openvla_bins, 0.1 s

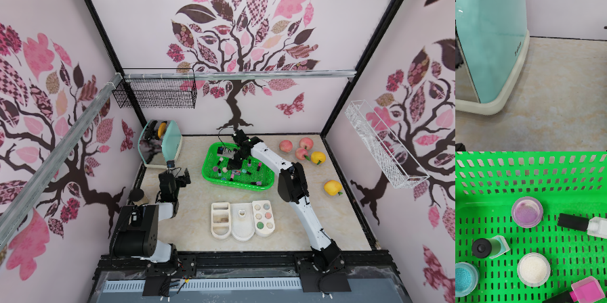R 10 75 1009, -49 48 73, 20 -75 63, 42. L -255 100 925, -10 -51 85, 99 -9 6, 94. Camera 887, -1 -64 -76

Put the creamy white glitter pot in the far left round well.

123 128 132 130 127 129 114 128 128 128 128 128 128 255
